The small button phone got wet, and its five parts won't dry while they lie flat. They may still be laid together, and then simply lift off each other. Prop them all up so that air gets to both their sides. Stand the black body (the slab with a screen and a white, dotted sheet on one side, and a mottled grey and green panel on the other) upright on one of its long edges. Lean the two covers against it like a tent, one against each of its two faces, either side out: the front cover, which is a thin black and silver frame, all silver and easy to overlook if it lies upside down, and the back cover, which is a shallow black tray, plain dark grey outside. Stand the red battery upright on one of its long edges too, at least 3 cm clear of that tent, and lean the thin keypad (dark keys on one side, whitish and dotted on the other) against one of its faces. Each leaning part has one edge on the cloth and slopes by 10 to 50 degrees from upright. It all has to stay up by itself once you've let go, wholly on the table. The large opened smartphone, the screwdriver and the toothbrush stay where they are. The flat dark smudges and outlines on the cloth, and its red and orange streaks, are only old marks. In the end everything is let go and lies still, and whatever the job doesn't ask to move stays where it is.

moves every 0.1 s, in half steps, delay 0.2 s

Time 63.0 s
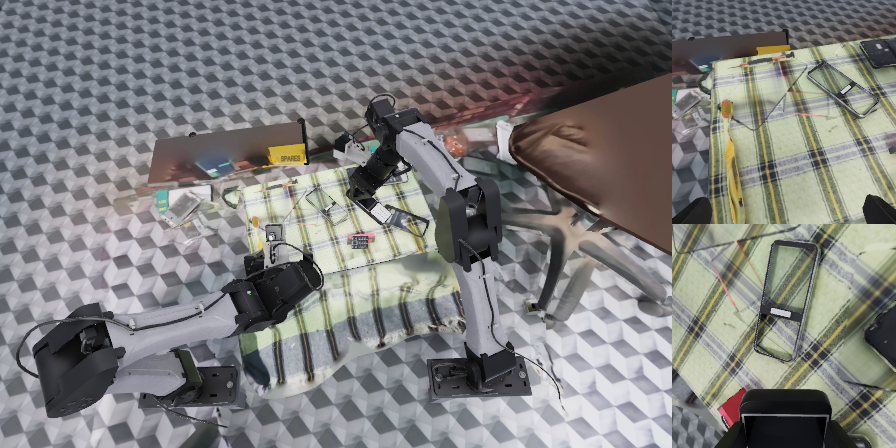C562 R511714385456590494555532577047 L471706343498555583600500502091

R431448495482516531490
R429446499484516530490 L501486504501498494461
R422442506484516534490 L501472506500498488461
R414438509484518536490 L501462508500498482479
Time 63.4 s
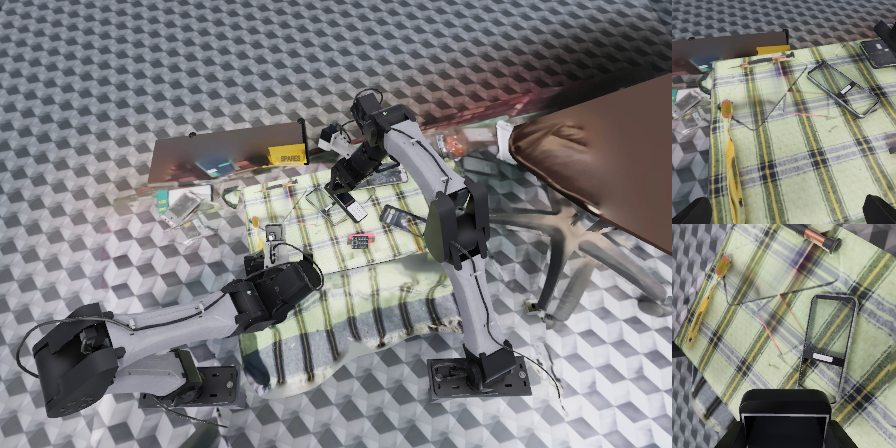C562 R499709385444583492556545570047 L471706343498555583600500502083

R404434506485518542490 L501440524498498472500
R400430509486520546490 L505426538498498466500
R413434515489518544490 L507434535496500470500
R426440517489516544490 L511442543494502469500
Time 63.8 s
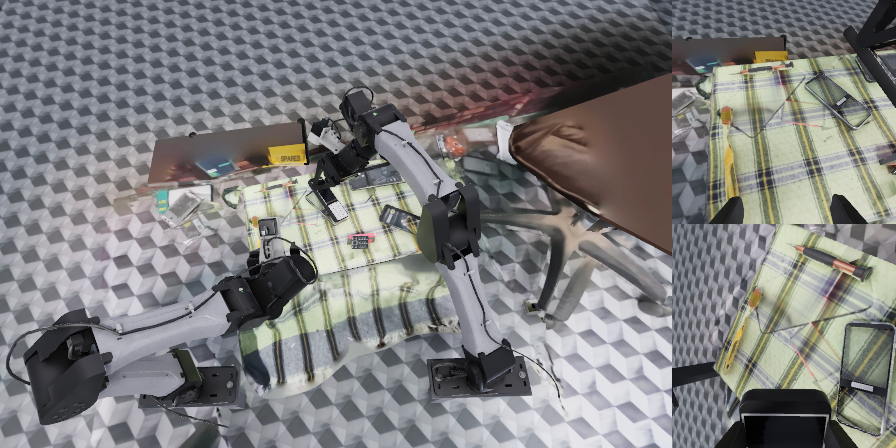C562 R489704385434575490556557560047 L470701346501554584599491505053

R436442516491516543490 L512450551492506469500
R447446515495514539490 L512460547493506473500
R455432512499514538490 L521470554494508469500
R455406514506512544490 L530484563495510464500
